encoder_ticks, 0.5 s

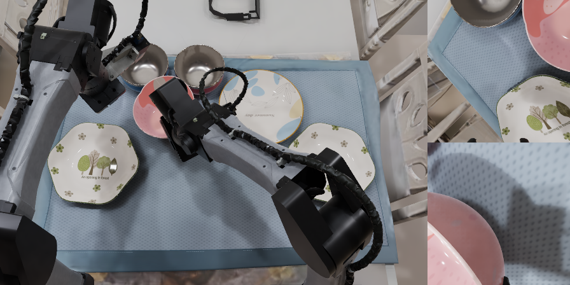R joints 41 109 73 -29 4 100, 345 52 61, 37 24 -90, -78 -44 -44, 3. L joints -10 97 93 -68 -9 39, 375 192 201, 34 10 -94, -68 -66 -32, 30. Camera -1 0 850, 38 -3 -92, -1 -100 3
2513,3283,2881,1723,2090,3186,3,1939,3151,3109,1276,1946,2496,30

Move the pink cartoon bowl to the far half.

2515,3281,2865,1727,2096,3185,0,1939,3151,3109,1276,1946,2496,30
